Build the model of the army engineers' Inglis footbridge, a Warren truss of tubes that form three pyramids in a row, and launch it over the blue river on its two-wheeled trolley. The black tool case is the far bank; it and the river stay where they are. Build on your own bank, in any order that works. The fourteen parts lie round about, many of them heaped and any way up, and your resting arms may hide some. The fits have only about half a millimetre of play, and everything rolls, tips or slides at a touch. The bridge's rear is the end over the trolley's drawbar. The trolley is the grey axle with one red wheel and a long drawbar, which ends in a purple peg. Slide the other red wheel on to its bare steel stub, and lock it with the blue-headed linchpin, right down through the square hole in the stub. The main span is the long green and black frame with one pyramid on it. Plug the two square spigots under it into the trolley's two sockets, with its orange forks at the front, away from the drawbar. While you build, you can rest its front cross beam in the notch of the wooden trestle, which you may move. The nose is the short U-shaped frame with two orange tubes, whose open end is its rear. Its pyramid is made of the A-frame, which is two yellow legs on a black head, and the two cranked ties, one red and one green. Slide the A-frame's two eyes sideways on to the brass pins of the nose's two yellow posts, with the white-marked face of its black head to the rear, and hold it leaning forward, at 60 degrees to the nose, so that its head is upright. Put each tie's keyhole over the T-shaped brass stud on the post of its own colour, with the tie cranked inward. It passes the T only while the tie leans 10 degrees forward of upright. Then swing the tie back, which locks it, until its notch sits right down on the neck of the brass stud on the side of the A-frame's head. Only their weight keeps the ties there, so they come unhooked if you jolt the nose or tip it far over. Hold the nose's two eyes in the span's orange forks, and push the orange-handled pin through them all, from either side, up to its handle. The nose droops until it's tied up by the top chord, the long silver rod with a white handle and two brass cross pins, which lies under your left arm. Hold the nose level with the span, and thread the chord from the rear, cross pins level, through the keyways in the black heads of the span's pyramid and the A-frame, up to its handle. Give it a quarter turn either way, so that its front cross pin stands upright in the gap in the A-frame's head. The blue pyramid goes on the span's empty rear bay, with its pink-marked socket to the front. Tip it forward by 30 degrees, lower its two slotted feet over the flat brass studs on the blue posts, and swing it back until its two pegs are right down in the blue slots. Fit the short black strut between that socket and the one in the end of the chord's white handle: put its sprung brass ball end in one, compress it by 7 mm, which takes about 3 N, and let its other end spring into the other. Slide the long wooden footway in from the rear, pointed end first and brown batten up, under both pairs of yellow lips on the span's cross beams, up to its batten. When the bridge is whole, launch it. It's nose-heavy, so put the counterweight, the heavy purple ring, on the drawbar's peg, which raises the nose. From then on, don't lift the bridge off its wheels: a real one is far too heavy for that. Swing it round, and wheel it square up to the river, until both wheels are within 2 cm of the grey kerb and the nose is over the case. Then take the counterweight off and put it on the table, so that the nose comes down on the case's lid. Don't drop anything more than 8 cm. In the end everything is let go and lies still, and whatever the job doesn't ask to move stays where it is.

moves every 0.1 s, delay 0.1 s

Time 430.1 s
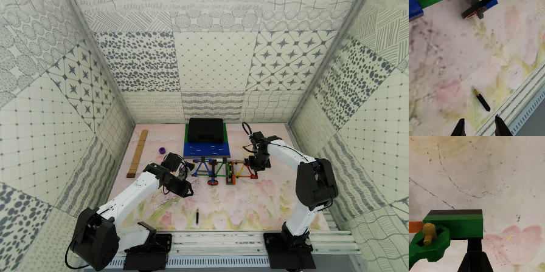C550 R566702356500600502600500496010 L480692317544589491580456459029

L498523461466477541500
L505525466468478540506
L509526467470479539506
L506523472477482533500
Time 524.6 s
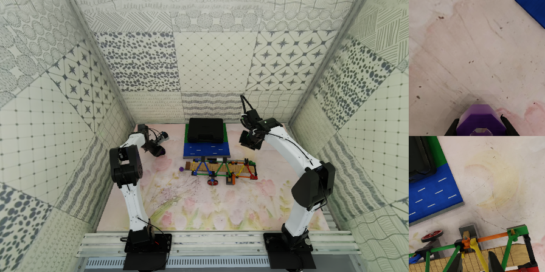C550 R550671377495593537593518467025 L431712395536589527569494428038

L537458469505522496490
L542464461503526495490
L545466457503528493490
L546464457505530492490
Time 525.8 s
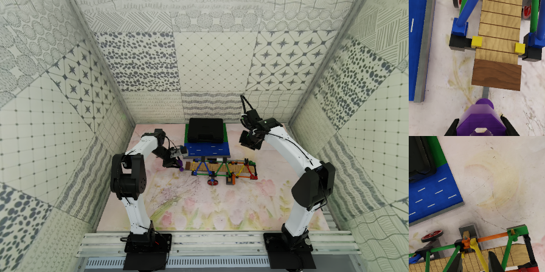C550 R550671377495593537593518467025 L463701362555583495506490401038

L510488495504504494490
L509488498505503494490
L509486499505502494490
L508485498504502495490
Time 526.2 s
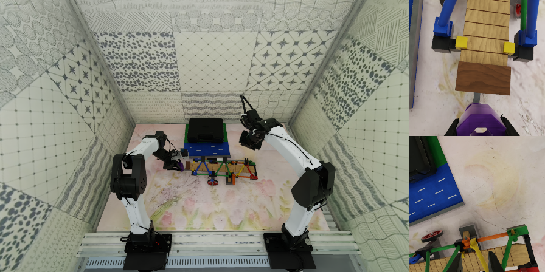C550 R550671377495593537593518467025 L463703361556583495504491401038

L508483499504502495490
L508482499504502495490
L508482499503502495490
L508482499503502495490
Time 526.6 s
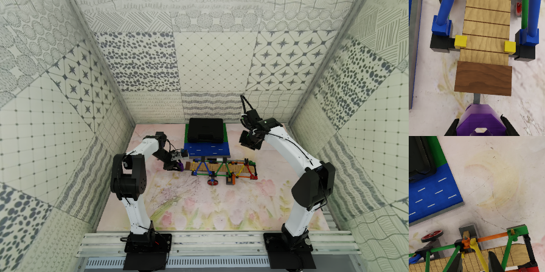C550 R550671377495593537593518467025 L464703361556582495504491400038

L507483499503501495490
L505485499502501496490
L503490499
L501497499
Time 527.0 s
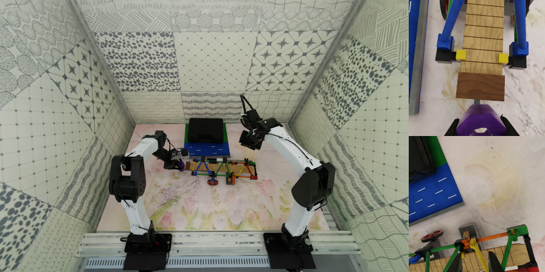C550 R550671377495593537593518467025 L465698361560580497502494400038

hold
hold
L499500502
L499501502
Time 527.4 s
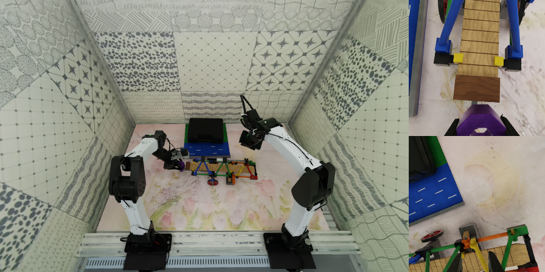C550 R550671377495593537593518467025 L466698361560580496502494400038

L499502501
L499502500
L499502500
L499502500
L500502500
L500502500
L499502500
L500502500
L500502500
L500502500
L500502500
L502502502
L504502504500499501490
L506502506500498501490
L506501506
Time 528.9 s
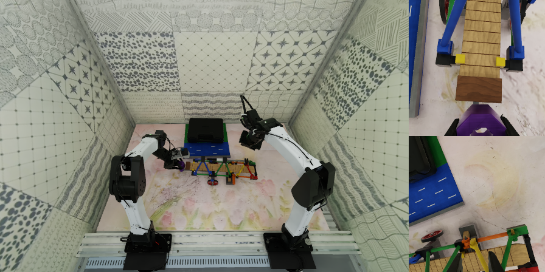C550 R550671377495593537593518467025 L466698361560580496502493400038

L506501506
L506501504
L506501503
L507501501
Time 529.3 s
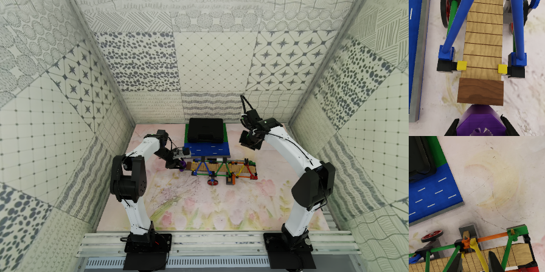C550 R550671377495593537593518467025 L468698362560580496503493400038

L507501501
L507501500
L507501499
L507501498501500501490
